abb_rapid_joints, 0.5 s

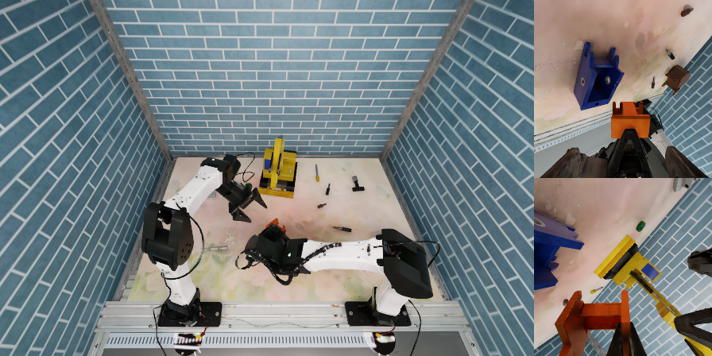R joints 74 100 65 -21 55 -77, 244 36 157, 87 8 -49, 33 64 69, 6. L joints -18 104 89 -74 44 -38, 287 92 182, -21 -66 -72, 41 -73 55, 75. Camera -130 62 874, 64 -1 -77, 0 -100 1
T_ROB_R: MoveAbsJ [73.8,100.0,64.9,-20.8,54.9,-77.2], vmax, fine, tool0;
T_ROB_R: g_MoveTo 5.7;
T_ROB_L: MoveAbsJ [-17.6,104.2,89.0,-74.5,43.7,-38.0], vmax, fine, tool0;
T_ROB_L: g_MoveTo 75.0;

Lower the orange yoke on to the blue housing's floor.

T_ROB_R: MoveAbsJ [71.0,104.6,79.4,-47.5,43.8,-57.0], vmax, fine, tool0;
T_ROB_R: g_MoveTo 0.0;
T_ROB_L: MoveAbsJ [-5.4,104.4,90.2,-75.7,43.6,-37.6], vmax, fine, tool0;
